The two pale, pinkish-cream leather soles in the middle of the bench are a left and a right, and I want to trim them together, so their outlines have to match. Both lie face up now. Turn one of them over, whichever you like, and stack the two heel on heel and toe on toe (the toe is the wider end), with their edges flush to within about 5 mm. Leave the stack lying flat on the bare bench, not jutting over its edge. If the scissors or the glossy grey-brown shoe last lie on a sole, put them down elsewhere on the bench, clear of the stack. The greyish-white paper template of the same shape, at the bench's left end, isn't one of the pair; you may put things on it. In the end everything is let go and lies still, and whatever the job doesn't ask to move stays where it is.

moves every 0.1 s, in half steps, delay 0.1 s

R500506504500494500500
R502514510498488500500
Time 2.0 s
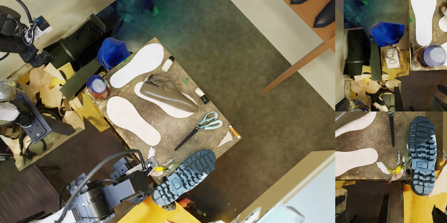C579 R478721243537589529562500422092 L395718350533589530561504421092

R501528518498474500500
R503536526498466500500
R501544536498454502500
R500548542498448502500
R498552546498442502500
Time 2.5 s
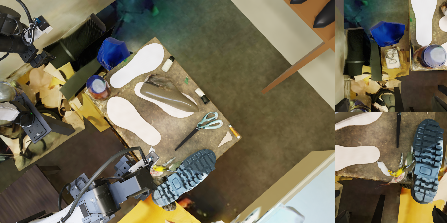C579 R479727246532589532573498432092 L395718350533589530561504421092

R496552548498440500500
R494550550498438500500
R494550550500438500500
R494550550500440500500
R494550550500440500500
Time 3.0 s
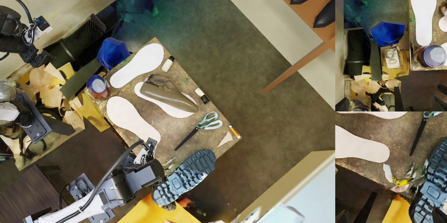C579 R481737253519591538591497460092 L395718350533589530561504421092

R494550550500438500500
R494550550500438502500
R494550550500438502500
R494548550502440500500
R496544550502440498500
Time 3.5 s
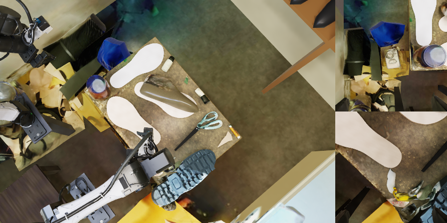C579 R481748260503592539600499493092 L395718350533589530561504421092

R498542550504440498500
R500542550504440498500
R504536550506440496500
R504534552506440494500
R504536552506440494500
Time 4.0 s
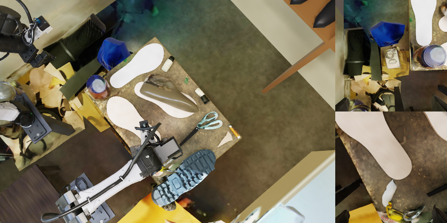C579 R482759266488593534596502527092 L395718350533589530561504421092

R502540548506440496500
R502540544506442498500
R501524534506456498500
R501520532506462498500
R499516528506466498500
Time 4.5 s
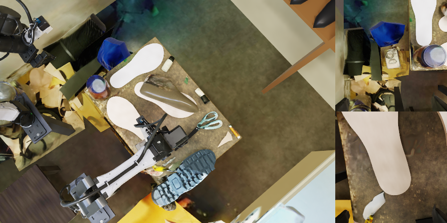C579 R484768272479593529583501556092 L395718350533589530561504421092

R497520524504468500500
R495520520504470500500
R495512518504478500500
R495510516504480500500
R497510516502480500500
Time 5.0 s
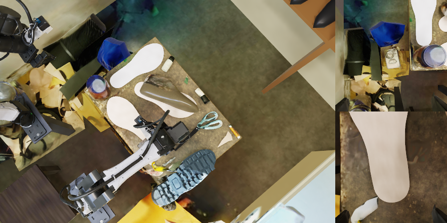C579 R485772274475593526574501567092 L395718350533589530561504421092

R497514514502480500500
R495516514502480500500
R496512512502484500500
R498506510502488500500
R500502510502492500500
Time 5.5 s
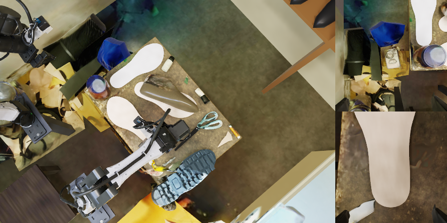C579 R484775275472593524567501574092 L395718350533589530561504421092

R500500510502494500500
R498500510
R498500508
R498500506
R498500504
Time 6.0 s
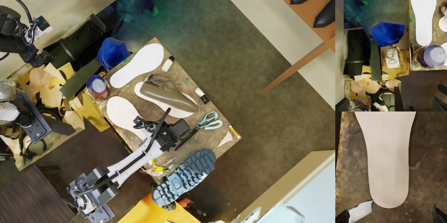C579 R485775276472593524566500576092 L395718350533589530561504421092

R498500504
hold
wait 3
R496512502
R494524502
R488544502
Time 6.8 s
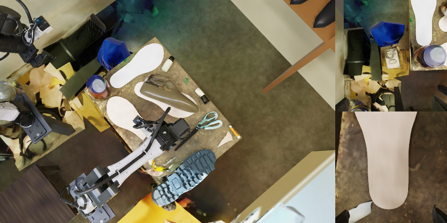C579 R485775276472593524565500576092 L395718350533589530561504421092

R478558497
R474556495498500506500
R478548495498502506500
R482542495498502506500
R484536495498502506500
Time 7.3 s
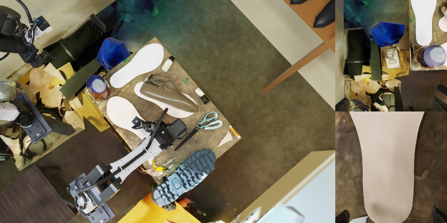C579 R483784277472593524564499577092 L395718350533589530561504421092

R486530495498502506500
R488526496
R488526496
R486528495
R486524495
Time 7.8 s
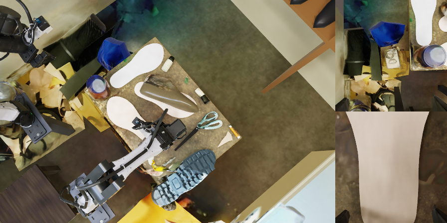C579 R482788277471593524563499577092 L395718350533589530561504421092

R486522493
R488522496
R490518496
R488516494
R490512494
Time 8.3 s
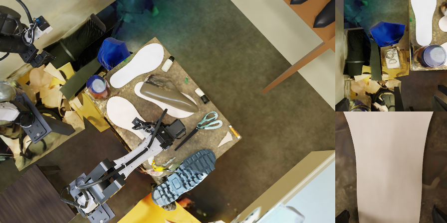C579 R482790278471593524563500578092 L395718350533589530561504421092

R490512494
R490510494
R490510496
R492508496
R494506496
R494506496
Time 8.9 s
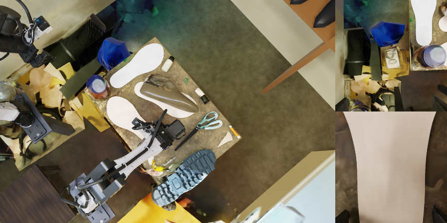C579 R481791277470592524564500577092 L395718350533589530561504421092

R496506494
R496504494
R496506494498502500460
R496506494498502500460
R494504490496502502460
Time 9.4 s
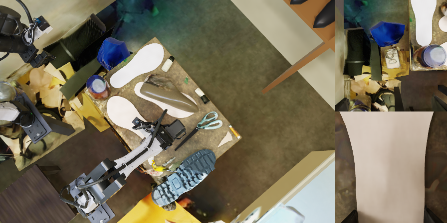C579 R482791278471592526564498577072 L395718350533589530561504421092

R494504490496500502460
R494504490496500502460
R500488490 L508500498496500496500
R504472490496498500490 L518500497492500494500
R512446490500500500490 L534500493486502487500
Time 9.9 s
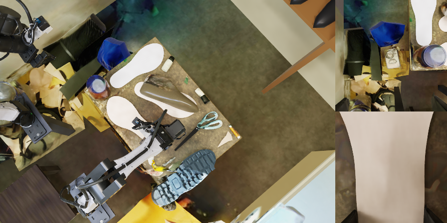C579 R481791278471592526564499577072 L395718350533589530561504421092

R528424497506504496490 L550498490479502481500
R538412509520514499490 L565494486475504473500
R539406515532524503490 L575486485473504467500
R535400521540532510490 L581478483473504465500
R529388529544534512490 L583476481471504463500
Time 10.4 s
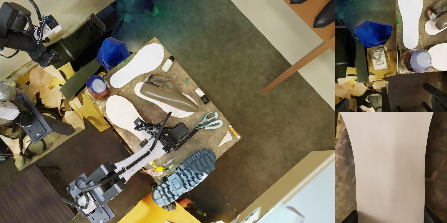C579 R481784275464589528569505572072 L403721349541590517560488421092

R525382537546534514490 L583474481469504463500
R523380539545532518490 L581474479469504463500
R520380541545532522490 L583474479467504463500
R520382541545532524490 L581474479467504465500
R518382543543530528490 L579480477465506467500
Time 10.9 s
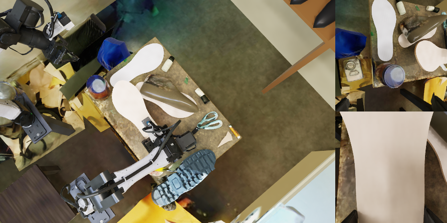C579 R483772280460576552582504557072 L418721348557582501554463425092

R518380543541530530490 L579482477465506467500
R518382543539528531490 L577484475463506467500
R518390541535528535490 L571490473459506470500
R518396541531528539490 L569496473457506472500
R519404539528526543490 L569498473457506472500
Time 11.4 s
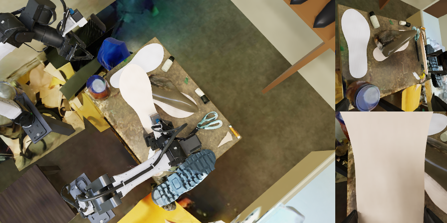C579 R484757287457557571589513543072 L432719347573567488543441431092

R517412537524526547490 L567498471457508474500
R517414535520526549490 L565498468455508476500
R517412533518526549490 L565498470455508476500
R519412533516524549490 L563498470453508476500
R517412531514524551490 L561500468453510480500
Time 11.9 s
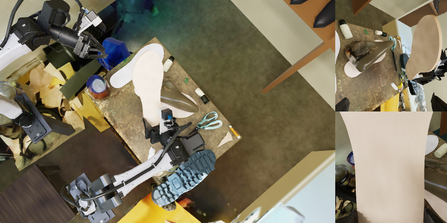C579 R485747293456540580588535532072 L446719346584550476528424441092

R517412531512524550490 L559504468451510482500
R511414526506524554490 L559506468451510482500
R497412522502522558490 L555508470448510486500
R487402518500520558490 L555512470446512490500
R481392515500520560490 L555514472448512490500
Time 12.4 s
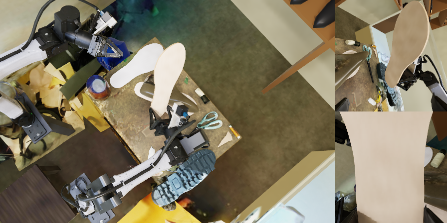C579 R491739301462524589579559517072 L461718343591522465505410457092

R482394511496520562490 L555516470448512492500
R482404509492520566490 L557520472446510494500
R486414509488520566490 L557520474448510496500
R488420508488520562490 L557520478450510498500
R490434504490516546490 L540520488458506502500
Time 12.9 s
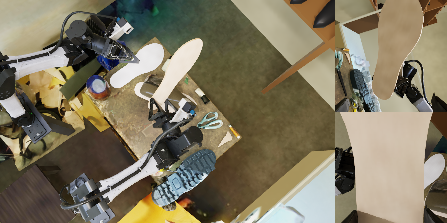C579 R490727305469514594558581507072 L473717338590497456485404477092

R494436502491516536490 L538512491464502503500
R496438502493516526490 L534496493472500497500
R498436504495516518490 L534492493476500493500
R498436502498514512490 L534490495480500493500
R498440500502512504490 L528486501484498493500
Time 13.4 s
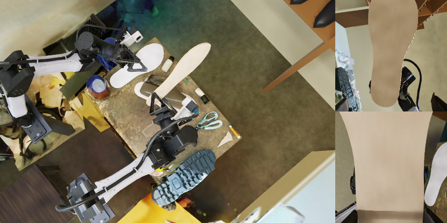C579 R490723307472514595536593496072 L479721334588488454483402493092

R498440500502512498490 L524478499488498492500
R496440498502512498490 L522474497490498490500
R496440498502512498490 L522474495490500490500
R498440498502512498490 L522478493490500490500
R498442498504510496490 L520480497490498492500
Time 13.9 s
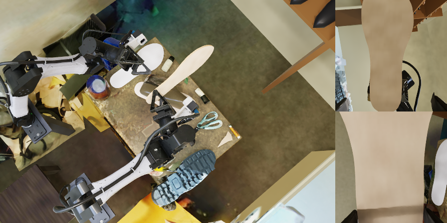C579 R491720309476516596525596491072 L483721332587481455480402501092

R498444496506508490490 L516482501494498494500
R496444496507506486490 L512480504496498494500
R494444494509504484490 L510478504498498494500
R494444494509504484490 L508478504500498494500
R494444494509504484490 L508480504500498494500
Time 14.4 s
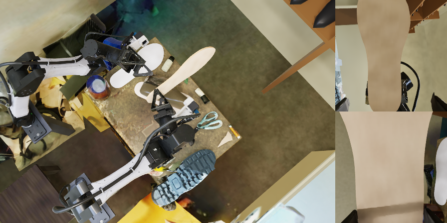C579 R491720309477516596520597489072 L484721332587479456479402505092

R494450496507502484490 L506484502
R498468498504502488490 L504492500
R504484500502502492490
R504494502
R504496502
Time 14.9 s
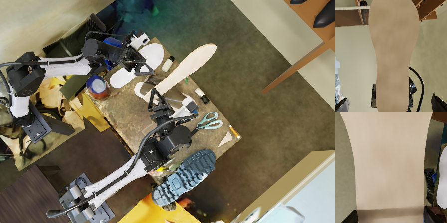C579 R490714308480515597526596491072 L485719332587477457477403505092

R502496500
hold
hold
hold
hold
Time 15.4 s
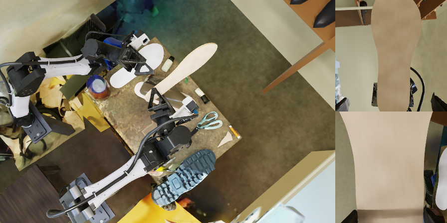C579 R490713308480514597528596491072 L485719332587477457477403505092

L510496490
L523492481
L541484464500498498500
L552482454
L539488469
L535488477502494498500
